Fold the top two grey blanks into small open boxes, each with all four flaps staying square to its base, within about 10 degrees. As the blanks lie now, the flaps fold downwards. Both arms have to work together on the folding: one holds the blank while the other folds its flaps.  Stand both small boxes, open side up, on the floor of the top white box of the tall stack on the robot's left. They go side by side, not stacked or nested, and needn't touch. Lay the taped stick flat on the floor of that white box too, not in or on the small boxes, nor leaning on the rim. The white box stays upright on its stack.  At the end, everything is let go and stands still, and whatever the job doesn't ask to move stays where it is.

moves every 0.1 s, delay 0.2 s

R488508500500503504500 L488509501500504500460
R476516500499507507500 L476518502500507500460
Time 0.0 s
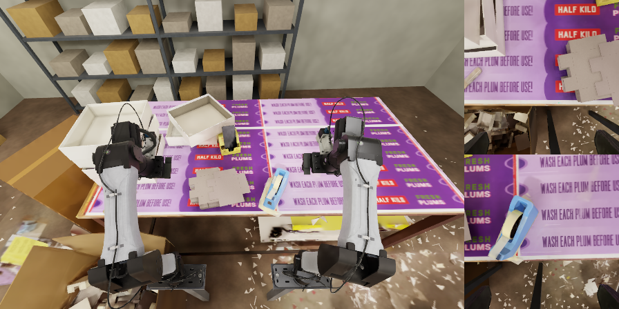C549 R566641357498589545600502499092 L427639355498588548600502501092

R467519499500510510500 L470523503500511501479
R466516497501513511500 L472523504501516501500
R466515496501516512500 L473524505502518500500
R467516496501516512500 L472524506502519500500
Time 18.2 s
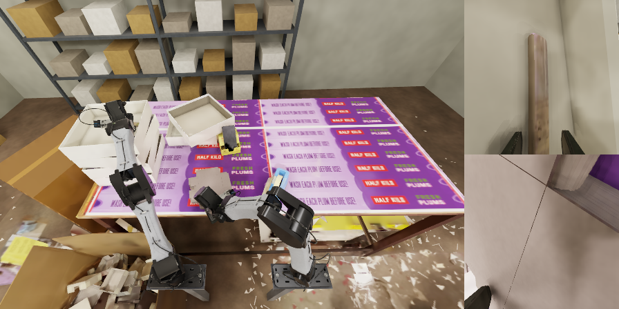C549 R461707357464576553545564438092 L366652434456553572505421562035

R482523480491493496500 L516452469504511500500
R484523480491493496500 L516454470504514500500
R489523481491493496500 L508470477502510500500
R494523481491494496500 L509477476502511500500
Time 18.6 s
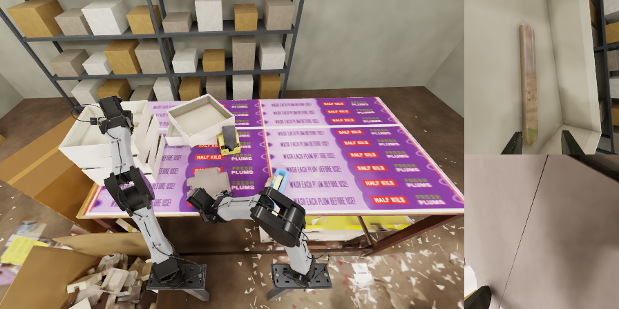C549 R455707356463576553546564439092 L373640427463553576509421560035

R497523482491493495500 L514480474501512500500
R498523482491493495500 L520476468502514500500
R502512481491493495500 L525474465505514501500
R506502480491493496500 L529478464506514501500
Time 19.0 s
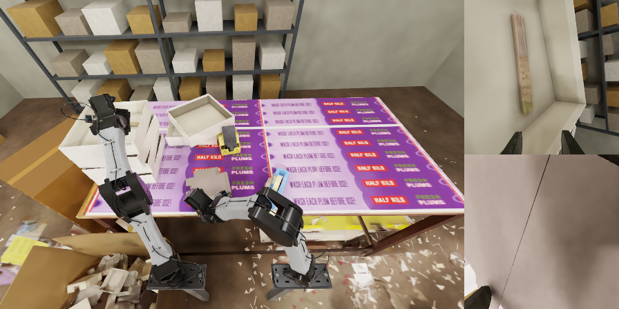C549 R453707355463577553545564438092 L377634420473553580514420558035

R510492479492493496500 L532484466506514501500
R508493481493494497500 L521491477504510501500
R514486489496495499500 L521498478504509501500
R521479497499496500500 L524504477504509501500
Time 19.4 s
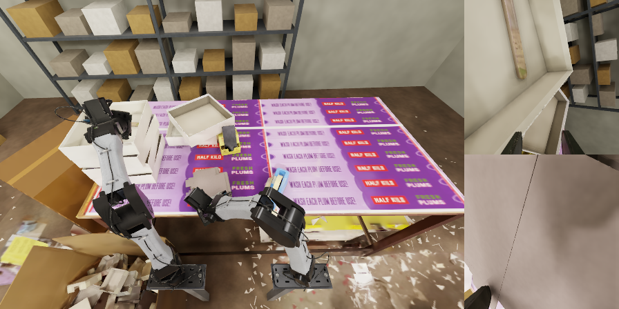C549 R455706353465580548549560436092 L388628410484549586521417552035

R529471501500496501500 L531508472504510500500
R522473506501497502500 L523500479504507500500
R526471512503498502500 L524502479504508501500
R531473513503498502500 L526509479505509501500
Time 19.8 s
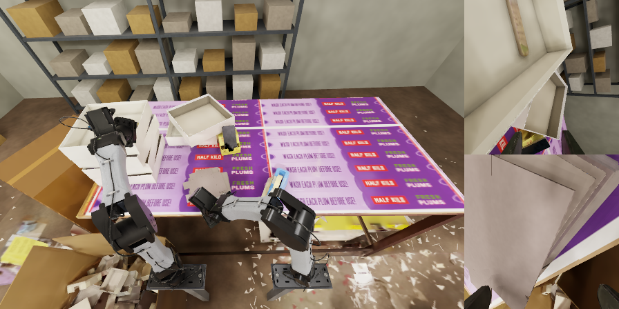C549 R461703349464583544552556436092 L395630403492547588524415547035

R539472516503498502500 L532517476504511500500
R530474514503498502500 L527512481504509500500
R530475512503497501500 L526514482504510501508
R532476511503497501500 L525520481505510501508
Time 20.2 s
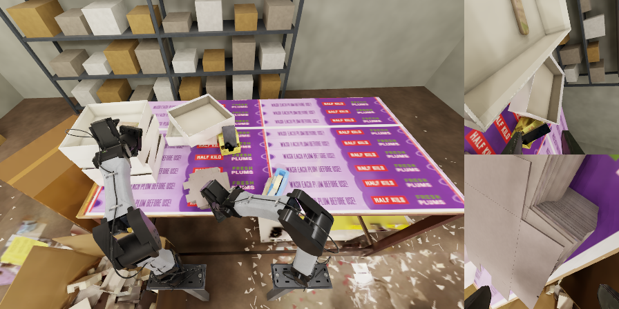C549 R469698353463581545550558436092 L402632397497543590527413542035

R539473514504498502500 L528528478504511501500
R529475511504497502500 L522521483503509501500
R529476510504497501500 L520523484503510501500
R532477510503496501500 L519526484505510501500
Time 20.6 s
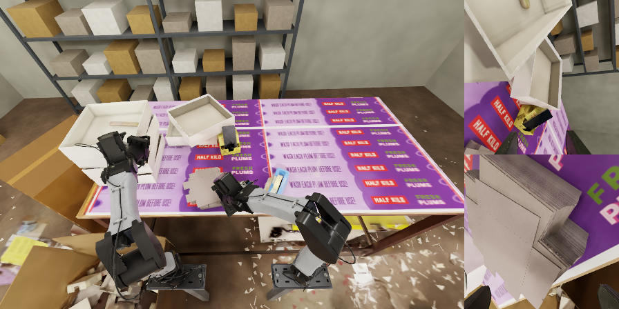C549 R480692358462579548548561437092 L410639390505539592530411535043

R540474513504497502500 L521535480504511501500
R530476510504497502500 L516528483502509500500
R516484503503496501500 L514528484503509501500
R506491499501495500500 L512530484505509501500
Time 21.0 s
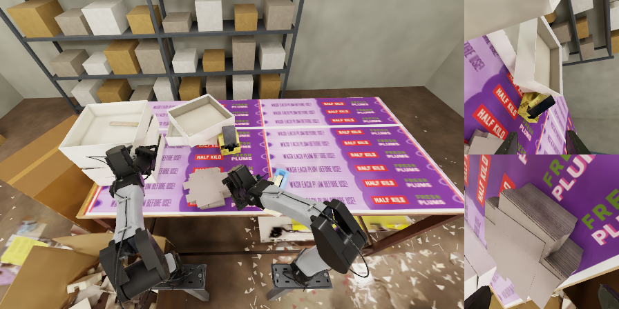C549 R490686362461577550547563438092 L416648386514535593533410529043

R504494498501497500500 L513539480504509501500
R505493500 L509531484502507500500
R505492501 L509530484503507500500
R505492501 L508530483505508501500
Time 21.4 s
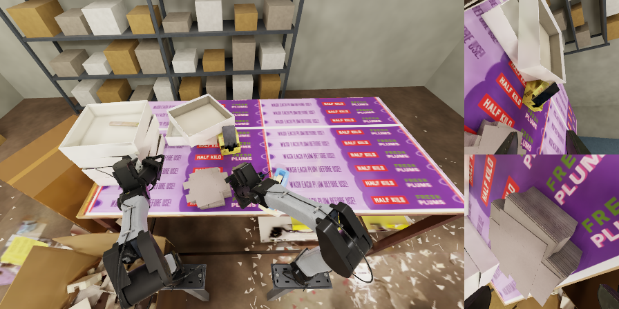C549 R492685362459577549548564440092 L421658382522531592536409522043

R504493500 L510540480503509501500
R503494501 L508532484501507500500
R502498500 L509534485501508500500
L508539484502508500500
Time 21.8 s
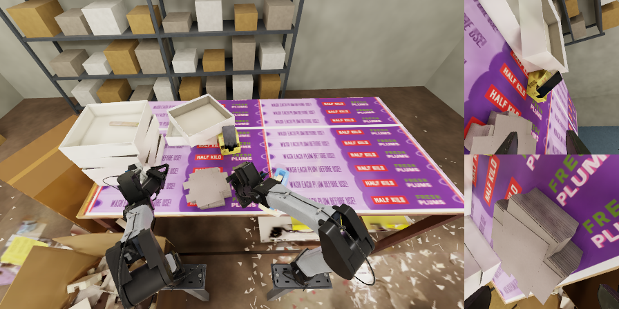C549 R493683362459576550548565441092 L424667377528527592538409515043

L510546481501508500500
L509539483500507499500
L508532485500507499500
L506528487501506499500
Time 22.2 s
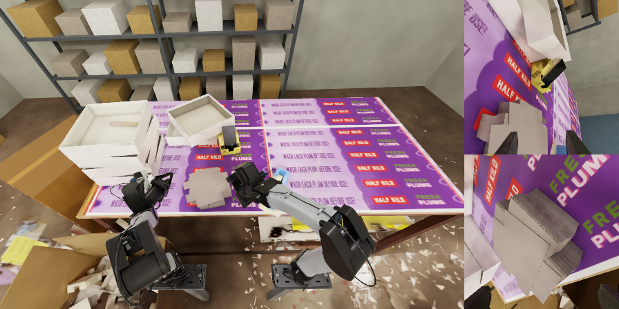C549 R493683362458576550548565441092 L426677374534523591540409508043

L506528486500505499500
L506525486499504499500
L505520488500504499500
L504517490501503500500
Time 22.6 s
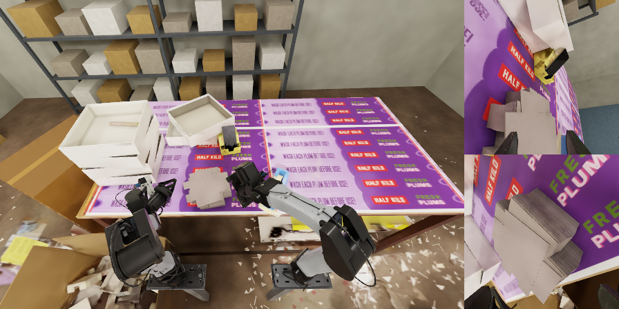C549 R493683362458576550548565441092 L428684371539521589540408504043

L503517490
L503516490499502499500
L502515490
L502514490500502499500
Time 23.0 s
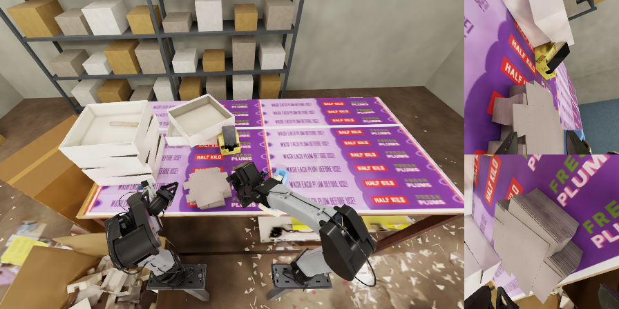C549 R493683362458576550548565441092 L430687370542520588540409502043

L502512491
L501510492
L501507493
L500506493
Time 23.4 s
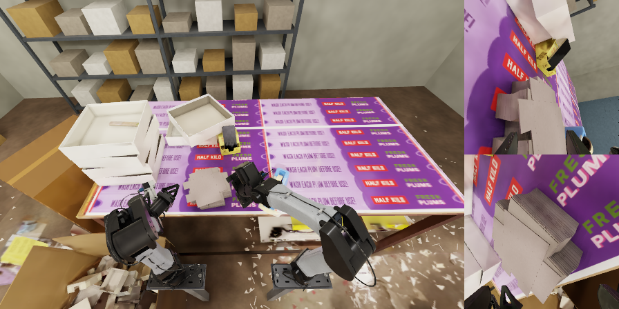C549 R493683362458576550548565441092 L430690369544519588540408500043

L500506493
L500506494
L500505495
L500503497
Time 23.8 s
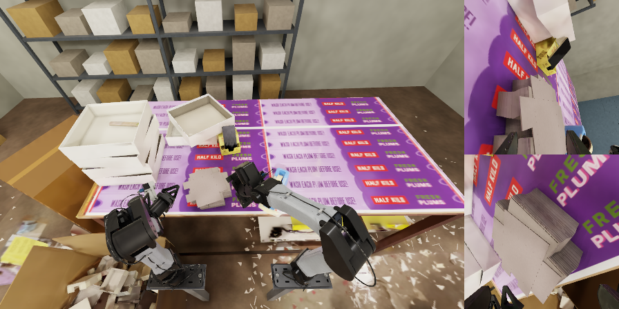C549 R493683362458576550548565441092 L430690368544519588540408500043

hold
hold
hold
hold
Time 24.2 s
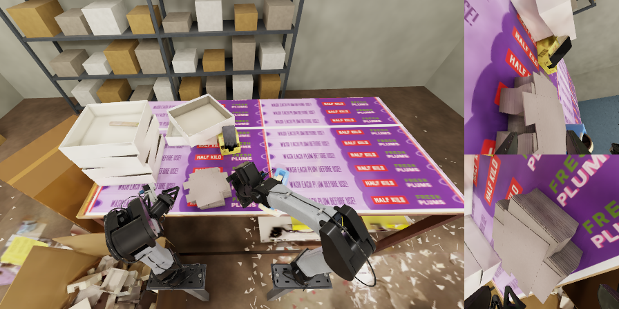C549 R493683362458576550548565441092 L431691367544520588539408501043

R497496501502500503460 L504499497498493500500
R495493501505499506460 L509499493496485501500
R492489502507499509460 L508504499494483495500
R491488501507499510460 L502509507494483488500
R490489501507499510460 L498520515490485481500
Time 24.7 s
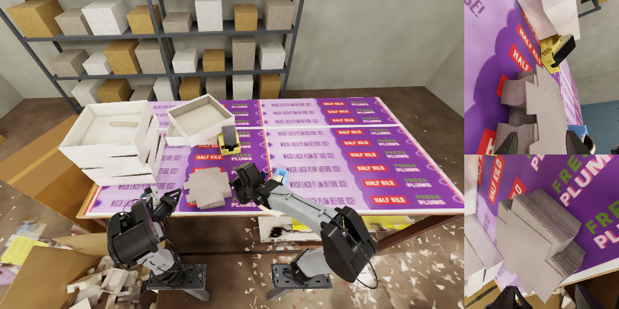C549 R493682362456573552547568443047 L434692364539522589540408504043

R490490500506499510478 L500528517487488476500
R490490499506499510500 L503520524490491482500
R489489499506498510500 L505512532494493489500
R488489498506498510500 L505502539499494495500
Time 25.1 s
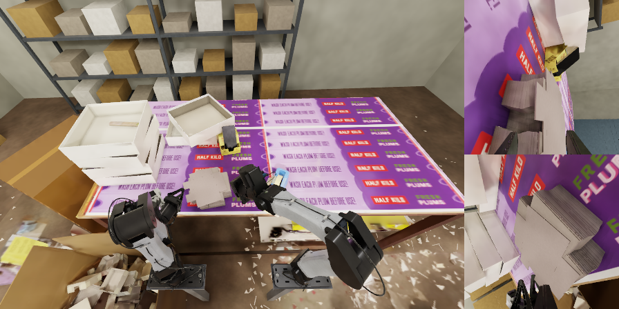C549 R491679363449563558539577450000 L435698367533523592526405515043

R488489498506498510500 L504500541501495498500
R488489498506498510500 L500496529501495498491
R488489497506498510500 L497491519501495499491
R487490496506497510500 L497489511501496499461
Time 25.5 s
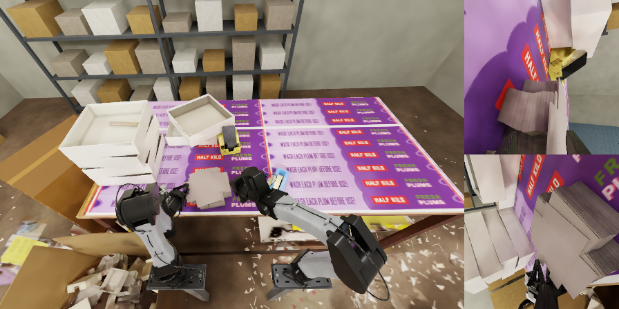C549 R489675365443553563530585457000 L438701377533525591520404519041

R486490495506497510500 L499485510502497500465
R485490495506497510500 L499488508502497500488
R485489495507497510500 L498502505497496499500
R486491495506497509500 L501488506497501505500
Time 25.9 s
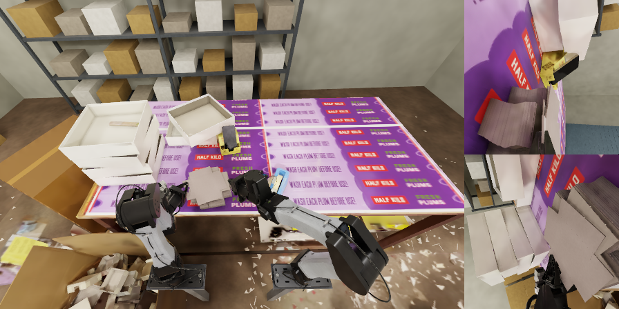C549 R487672366439541568521591464000 L439697379533521592520403515002

R487494495505497508500 L504474508497505511500
R489497496503497506500 L505470508501506513499
R488499496503497506500 L508460509505509517499
R487500496503496506500 L510451512506512519499
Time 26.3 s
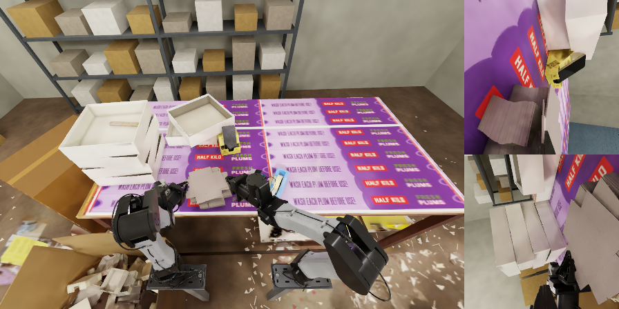C549 R485667366435528571512595472000 L438696379533529590521405523002

R487503496502496504500 L510447513510512518499
R487504496501496504500 L512441514512514519499
R486501496503496506500 L514443512509515519499
R487502496502497505500 L513446511510514517499
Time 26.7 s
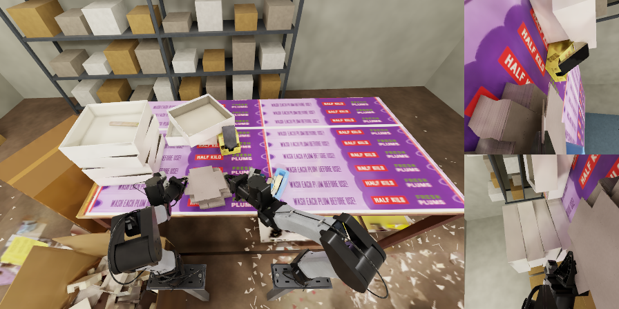C549 R484664366433518572504598479000 L440688380537538585537410524002

R487504495501497504500 L513439513512515517499
R487502496502497505500 L514440511509515517499
R487501496503497505500 L515441511510514516499
R488504496502497504500 L516435512513514515499
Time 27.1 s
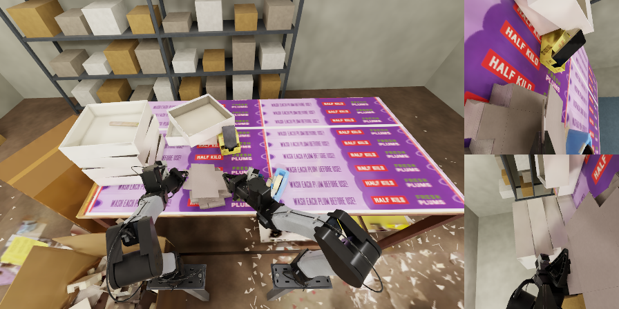C549 R482662366432511572499599483000 L442679381541544580551416520002

R488504496502497504500 L517436510511514514499
R488503497502497505500 L518436510509515513499
R487503497502497505500 L519436512510515512499
R488503497502497504500 L519440513509514510499
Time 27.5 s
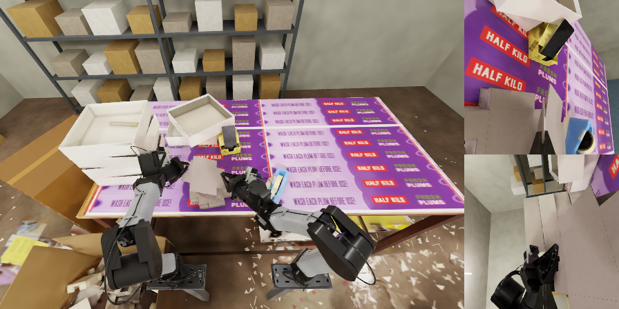C549 R481659366430501572491599490000 L446664384546550573564424511002

R488503497502498504500 L521445512507514508499
R489504497501498503500 L517456509506511506499
R488505498501498503500 L518455509507511505499
R488504499502498504500 L520454508505511504499
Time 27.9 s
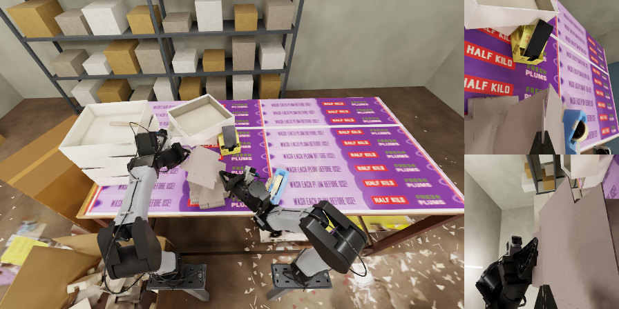C549 R479657366430493571485599495000 L450649387551552568572430500002

R487504499502498504500 L522449509506512504499
R487505499501498503500 L519455507506510503499
R488503499501498503500 L518460505506509503499
R488501499501498503500 L517465504505508502499
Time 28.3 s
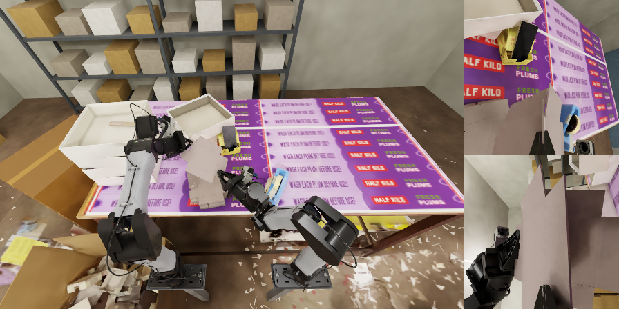C549 R477657366430487570480598498000 L453638390555554564574433493001

R488500499501498503500 L517466504505508502499
R488500499501498503500 L515469503504507501499
R488499499502499503500 L514473501504506501499
R488498500502499502500 L513476501504506501499
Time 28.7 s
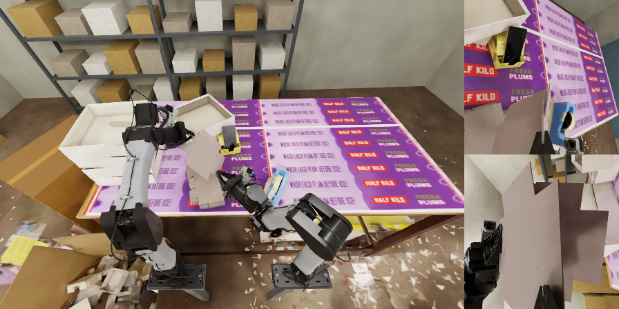C549 R476657366430484569478598499000 L456631392558555561575435487001

R488498500 L513478500504505500499
R489497500502498502500 L513479500504505500499
R488496500502498503500 L513480498503505500499
R488496500502498503500 L513480498503505500499
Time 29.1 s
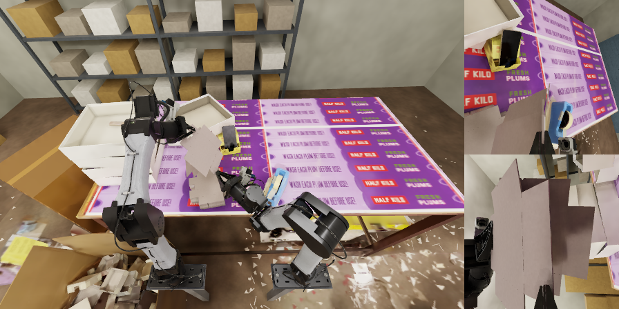C549 R476657366430483569477597500000 L457627394559555559576436484001

R488496500501498502500 L512482498503504500499
R489496500 L511485498503504499499
R489495500 L509487497503503499499
R490496500 L509489497502503499499
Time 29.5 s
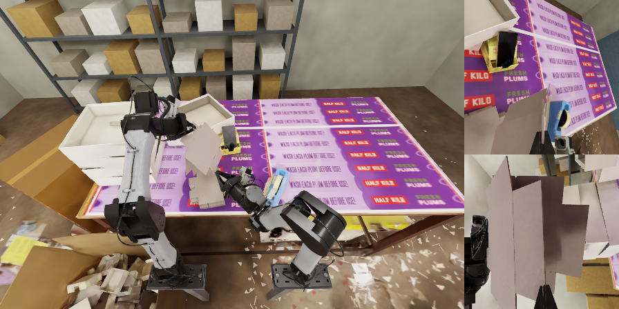C549 R476657366430482569476597501000 L458624394560555558576437482001

R490496500 L508489497502502499499
R491496499 L508489497502502500499
R494497499 L507492497
R497499499 L505495498
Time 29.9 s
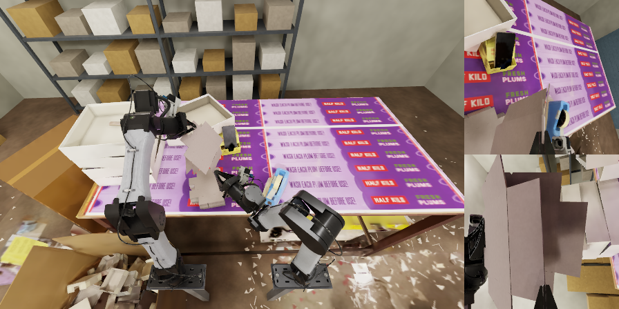C549 R474657367430481569475597501000 L459623394561554558575437481001

L502498499
hold
hold
hold
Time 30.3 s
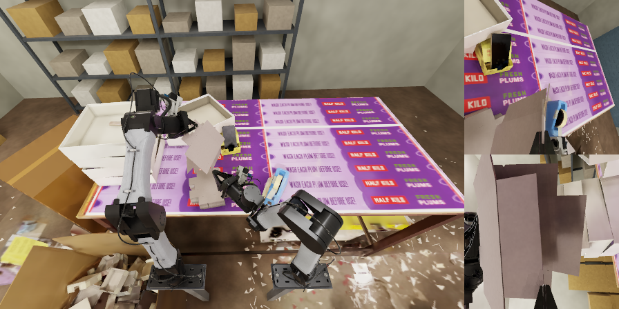C549 R473656366429480568474597501000 L461621393561554558575437479001

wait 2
R511504490
R521507479
R526511475
R531504474 L501510497501494496499
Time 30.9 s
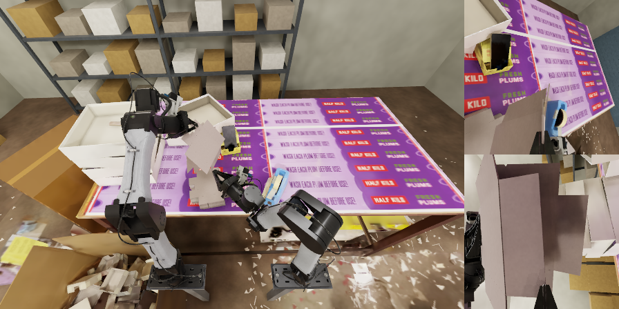C549 R474656365429480568474597502000 L461621393562554558575437479001

R535498474 L503519495502489493499
R534498477 L503525487498487491499
R537494481 L502524482498484490499
R540494483 L500523484499482489499
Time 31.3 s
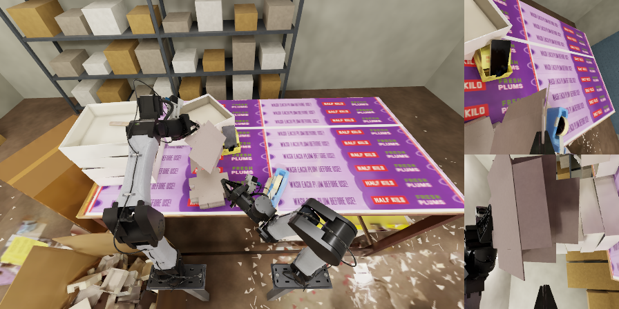C549 R483658357429481568474597501000 L462625395561549563573435479001

R537494484 L499524485498483490499
R523496488 L498531486497480488499
R510503493 L497536487498477487499
R505509496498498498500 L496543484498475485499
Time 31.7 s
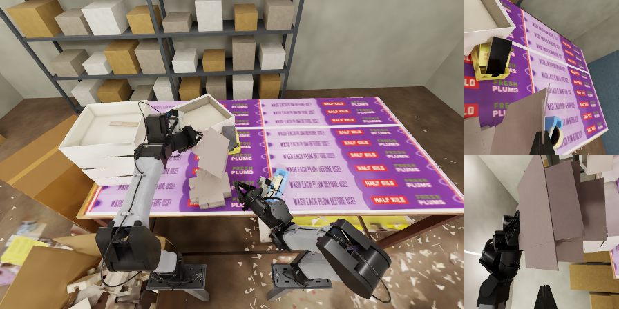C549 R494654352431478569473596503000 L464632391557540572569429485001

R505510497498499497500 L493545485498473484499
R505510498498500497500 L486547487497474487499
R505508498 L480547489496476489499
R504505498 L470542492497480496499
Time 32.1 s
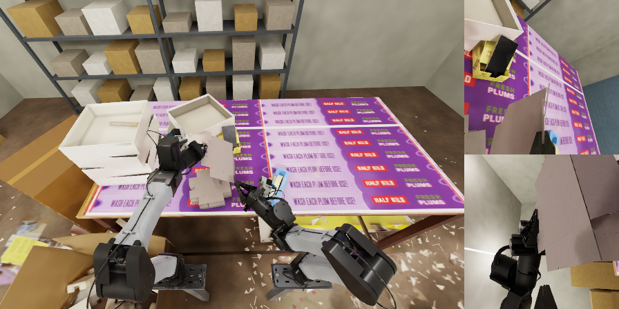C549 R495654351430479568473596502000 L467643386548530583560420494001

R503503499 L465537493497484502499
R502502500 L459529493499489506499
L454523493500492508499
L454524492501495504499
